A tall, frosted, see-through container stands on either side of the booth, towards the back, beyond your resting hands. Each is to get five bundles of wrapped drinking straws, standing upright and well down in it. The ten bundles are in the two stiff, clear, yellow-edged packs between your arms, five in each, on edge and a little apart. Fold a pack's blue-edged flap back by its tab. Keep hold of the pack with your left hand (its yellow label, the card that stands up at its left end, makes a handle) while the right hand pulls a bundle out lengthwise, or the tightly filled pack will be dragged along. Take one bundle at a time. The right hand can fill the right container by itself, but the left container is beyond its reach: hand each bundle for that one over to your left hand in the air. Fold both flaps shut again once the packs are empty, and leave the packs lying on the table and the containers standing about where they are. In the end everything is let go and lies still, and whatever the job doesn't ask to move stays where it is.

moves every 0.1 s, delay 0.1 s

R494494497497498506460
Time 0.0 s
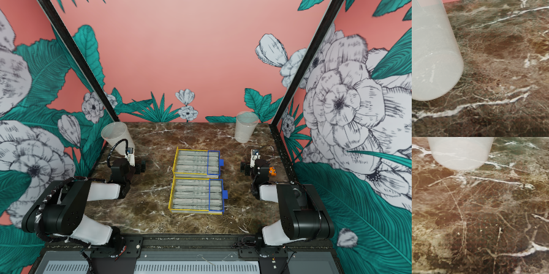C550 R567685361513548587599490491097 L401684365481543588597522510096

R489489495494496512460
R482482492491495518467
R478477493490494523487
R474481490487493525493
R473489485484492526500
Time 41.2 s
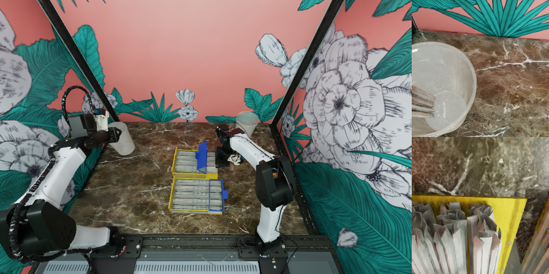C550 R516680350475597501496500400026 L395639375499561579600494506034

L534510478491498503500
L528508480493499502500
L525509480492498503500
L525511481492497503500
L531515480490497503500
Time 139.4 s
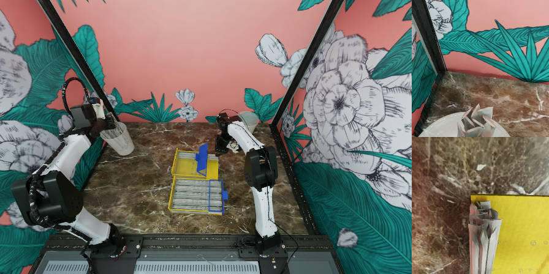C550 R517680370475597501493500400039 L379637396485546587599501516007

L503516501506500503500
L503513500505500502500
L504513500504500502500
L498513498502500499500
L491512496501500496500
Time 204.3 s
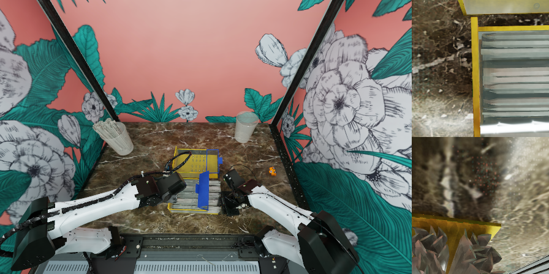C550 R515692297453588490518499402027 L461678314502592539600500495036

R491509503 L495512510504499501500
R491508504 L495512510503499502500
R491508504 L495511509503500502500
R493505504 L494509508503500502500
R494503504 L494507506503500502500
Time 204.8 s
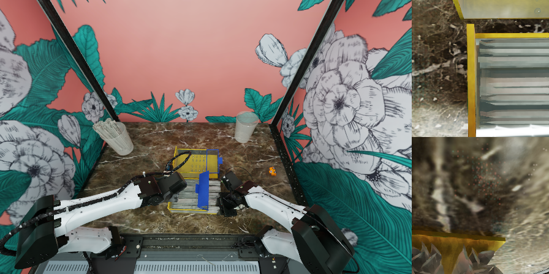C550 R513695297453588490517498401027 L461681316502592540600499496036

R495501504502499502495 L494506506503500502495
R495500504502499502495 L493506505502500502495
R495500503502499502495 L493506505502500503495
R496500502501499501495 L494504504502500503495
R496499502501499501495 L497501503502500502495
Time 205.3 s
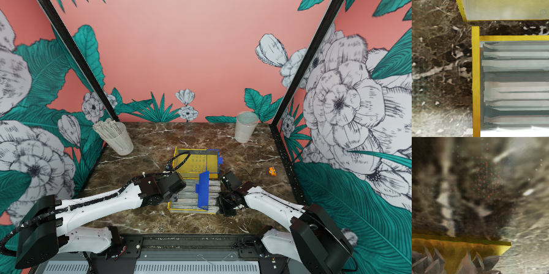C550 R513695298453588492517500401020 L460682317501591541600501496029

R497499501500499501495 L498501502501500501495
R498499501500499501495 L499501501501500500495
R498499500500500501495 L499500500500500500495
R499499500500500501495 L500500500500500500495
R499499500500500501495 L500499500500500500495
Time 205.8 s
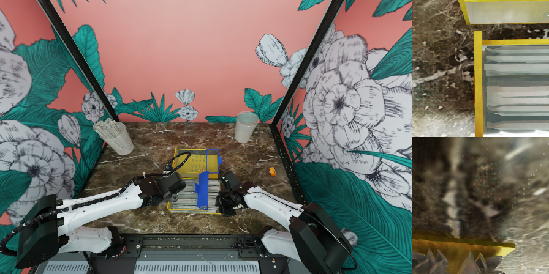C550 R512696298452588492517500401016 L460682318500591542600502496021

R499499500500500501507 L500499500500500500495
L500499500500500500495
L500499500500500500495
L500499500500500500495
L500499500500500500495
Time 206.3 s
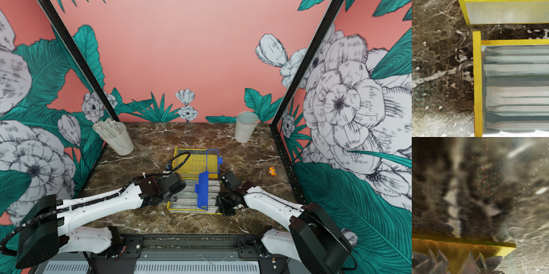C550 R512696298452588492517500401016 L459682318500591542600502496012

L500499500500500499495
L500499500500500500495
L500499500500500500495
L500499499500500500495
hold
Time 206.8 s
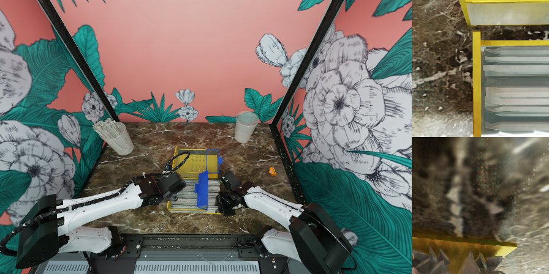C550 R512695298452587492517501401016 L459682318500591542600501497004

hold
R502498499500500498500 L500499499500500500507
R503496499500500496500
R503496499500500496500
R503496499500500496500
R503497499500499497500
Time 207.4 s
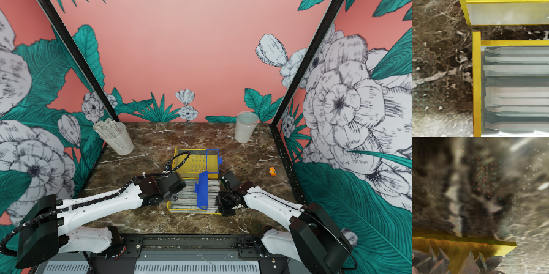C550 R512695298452588492517500401016 L459682318500591542600501497005

R503497499500499497500
R502497500
R502498500
hold
hold
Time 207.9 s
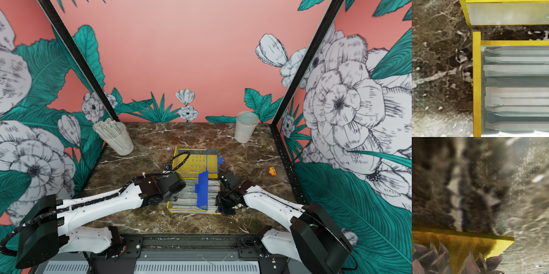C550 R512694298454588492517500401016 L459682318500591542600501497005

hold
R508501499500502499500
R516503498500504499500
R528502497500508498500
R538503495499511497500
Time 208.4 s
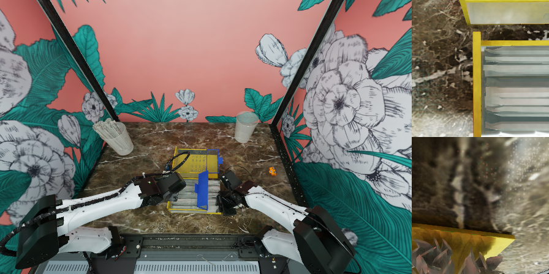C550 R514693299453588494516502401015 L460682318501591542600500497005

R547505492497514495500
R553507490495516493500 L496500499
R542510488494511492500 L495500499499501504500
R542510486494508493500 L495500499499501504500
R545510485494506494500 L495500499500501503500
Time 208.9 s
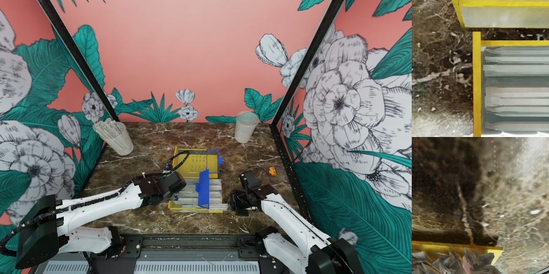C550 R527690300452587504500505400014 L461682318503591542600498498005

R539510487494505495500 L498500500
R540510487495501494500 L498501501
R541509488495498494507
R538506492496498496500 L505500502
R538503493497496497500 L505500502
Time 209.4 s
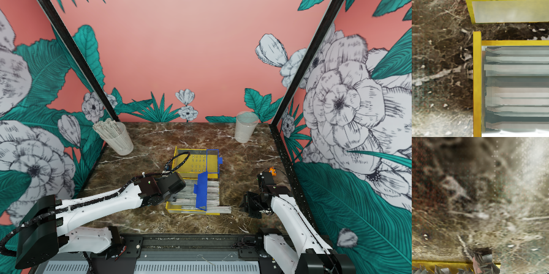C550 R543691298456590506491502400012 L458682317499591541600503496005

R500500500500500500507 L504500501
R500500500500500500500 L504500502
R495501499 L504500502
R504504500498505501507 L504500502
R502504499497504501500 L504500501
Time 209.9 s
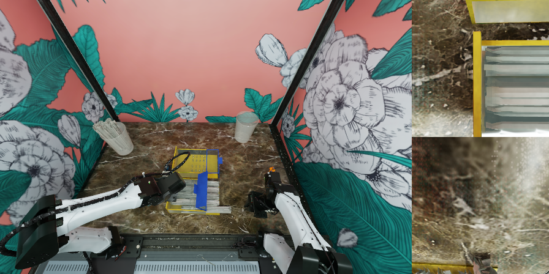C550 R547689298458590506494504400008 L458682317499591541600503496005

R501505498497503501500 L504500501
R501505498497503501507 L503500501
R501504498497503501500 L503500501
R500504498498502501500 L503500501
R500503499498502500507 L502500501
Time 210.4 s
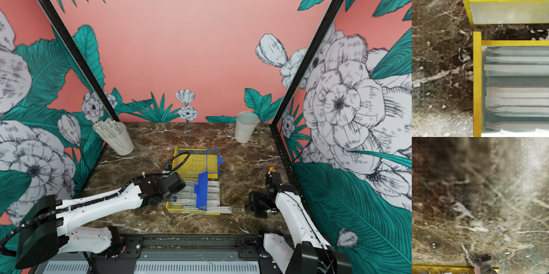C550 R547690298457590505492502400005 L459682318499591542600503496005

R500503499
R500502499
R500502499500500500507 L502499500
L502499500
hold
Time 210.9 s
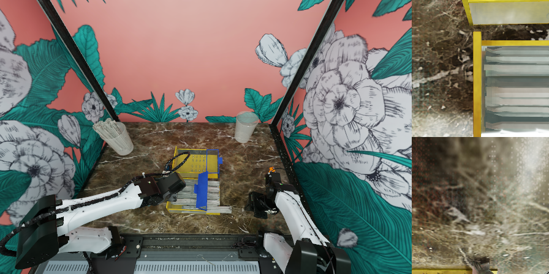C550 R547691298457590504492501400001 L459682318500591542600502496005

R500500501500500500507
hold
hold
hold
hold
hold
R500500500
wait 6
R500500500500500500540
R500500500500500500540
R500500500500500500535
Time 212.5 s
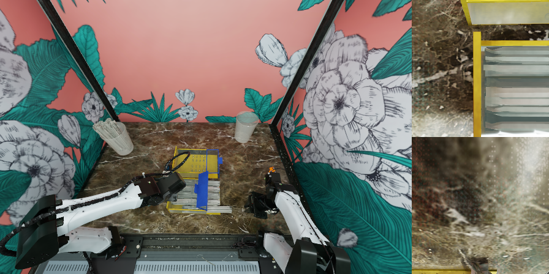C550 R547691298457590504491500400038 L459682318500591542600502496005

R500500500500500500513
R500500500500500500507
hold
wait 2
R492503500500498500500
R483506500500496499500
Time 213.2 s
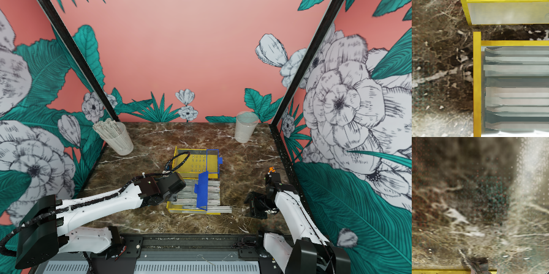C550 R547691298457590504491500400051 L459682318500591542600501496005

R472509500499494499500
R467511501499495498500
R467510504500498498500
R470509506
R481506507501504498500
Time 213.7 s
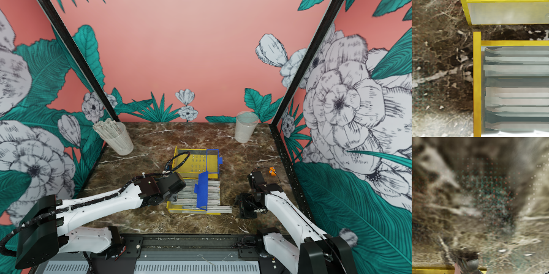C550 R533694296457590497504498400051 L459682318500591542600501496005

R485504508501504498495
R487503508502504498495
R486502507502502499495
R487501507503502499500
R493501507502502499500
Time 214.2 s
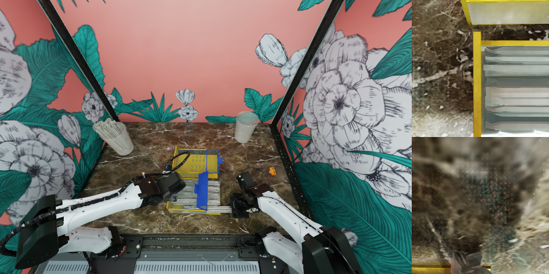C550 R528695297458591497503498400045 L459682318500591542600501496005

R493501507502502499495
R494501506502501499495
R491500506503500499495
R493500506503500499495
R496499507503501499495
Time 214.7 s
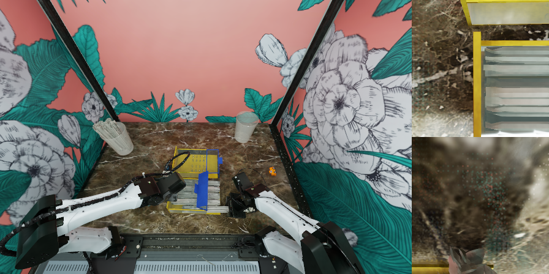C550 R524695297458590496502497400039 L459682318500591542600501496005

R499499507503501498495
R499499507503501498495
R499499506503500499495
R499498507503500499495
R499498506503500499495
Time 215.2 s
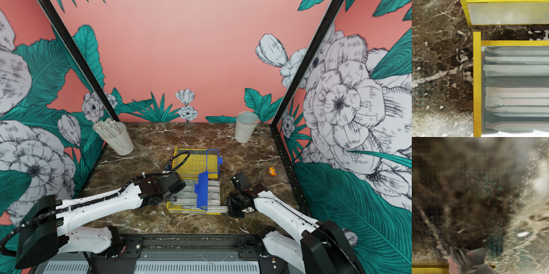C550 R524696297458591497501498400030 L459682318500591542600501496005

R499498505502500499495
R499498504502500500495
R499498503501500500495
R500499501500500500495
R500499500500500500495
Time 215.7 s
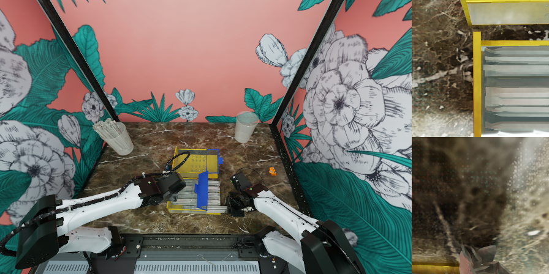C550 R524695299459591499501500400022 L459682318500591542600501496005

R500500499500500500495
R500500499500500500495
R500500499500500500495
R500500499500500500495
R500500499500499500495
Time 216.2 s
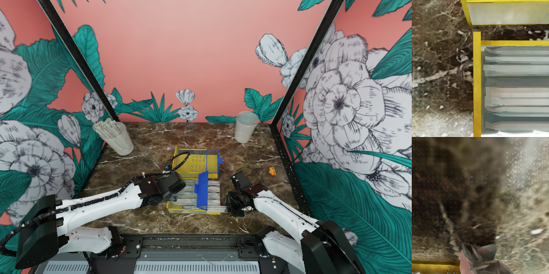C550 R524695299459591500501500400015 L459682318500591542600501497005

R500500498500499500495
R500500498499499500495
R500500498499500501495
R501499498499500499507
R502497498499500497500
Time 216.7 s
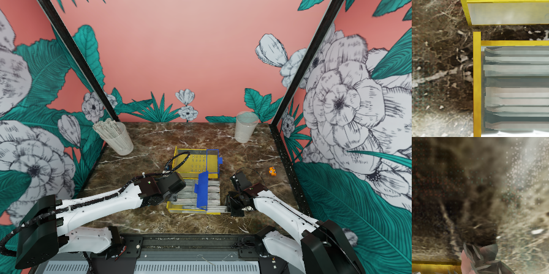C550 R524695299459591500501500400013 L459682318500591542600501497005

R502497498499500497500
R502497499
R502499499
hold
hold
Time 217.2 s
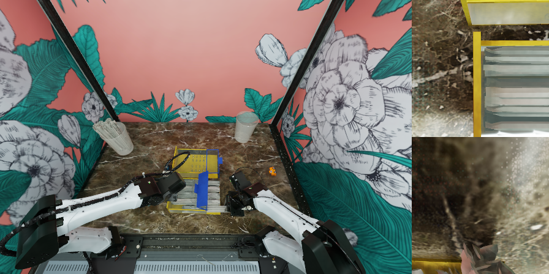C550 R524695299461592500501500400013 L459682318500591542600501497005

hold
hold
hold
hold
R507498501501501499500
R513496502502502499500
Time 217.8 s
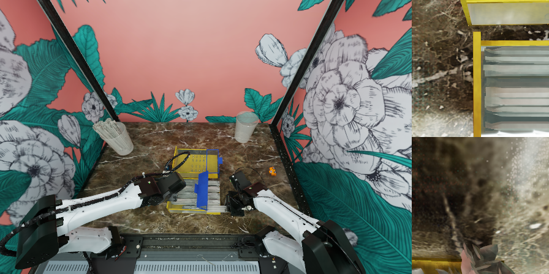C550 R524694299461592500501500400013 L459682318500591542600501497005

R524496498501504498500
R533498496500506496500 L499501499
R540500493499504497500 L496503498
R545503491498502497500 L493504496498501504500
R548504491497500497500 L492505495497502505500
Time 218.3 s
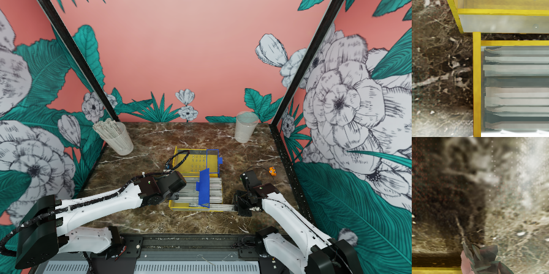C550 R534691300461592504494502400013 L462681319504590544600497498005

R550504492497498496500 L492505494497502505500
R538504493498496496500 L493504495498502504500
R535501494500493497500 L499502499
R536500498501492497500 L502502500
R534501497501494497500 L502502500
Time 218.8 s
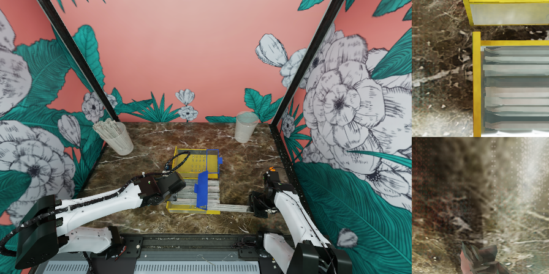C550 R551691298464593504489500401013 L459682318499591542600502497005

R535500496501493497500 L502502500
R538500496501493498500 L502502501
R533500497500494499500 L502502501
R525490499506490494500 L502501500
R519478503513486490500
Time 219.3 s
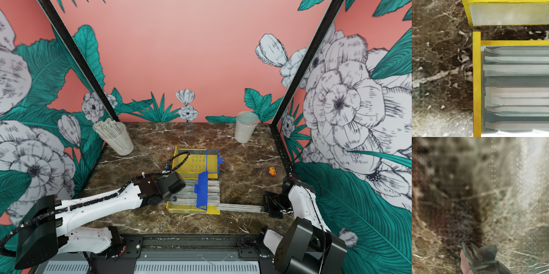C550 R566690298468595504491501400013 L459682318500591542600502496005

R514463511518484486500
R510455518518484486500
R505449525517485486500
R502447530516486486500
R502445532516487486500
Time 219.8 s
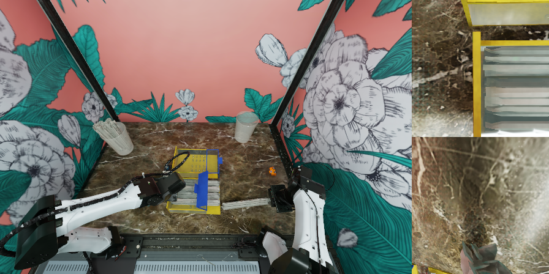C550 R570671306484596524513526404013 L459682318500591542600501496005

R503445534517489486500
R505446537517489485500
R506448540518489485500
R507446542518488484500
R508444544520488483500
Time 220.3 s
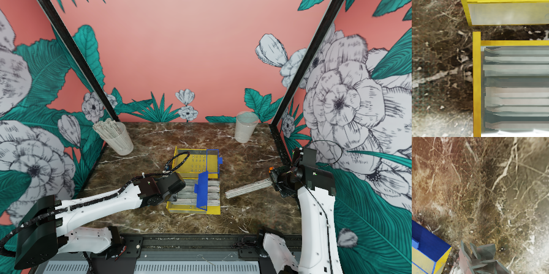C550 R570648318496590543534542416011 L459682318500591542600501496005

R508442547521488483500
R507441550522488483500
R507440554524488482500
R507439559525488482500
R507440565526488481500
